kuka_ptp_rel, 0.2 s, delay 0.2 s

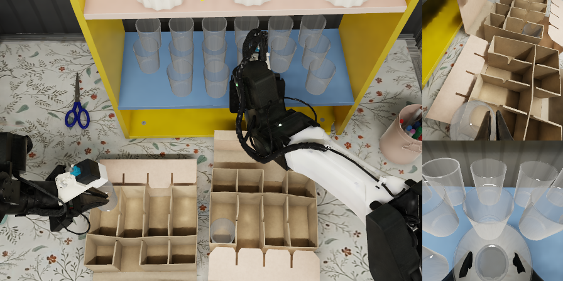R joints 29 108 78 -1 26 14, 503 -98 176, 88 1 -48, 2 -100 1, 45. L joints 3 79 48 -46 47 71, 260 198 127, 20 -73 -66, -96 -28 1, 5. Camera 2 -8 869, 46 0 -89, -1 -100 0

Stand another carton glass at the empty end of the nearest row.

R: PTP_REL {A1 0.22, A2 -0.24, A3 -0.49, A4 0.19, A5 0.22, A6 0.13}
R: GRIP(39.1)
L: PTP_REL {A1 -6.35, A2 -3.24, A3 3.30, A4 9.83, A5 -10.31, A6 -25.18}
L: GRIP(0.0)
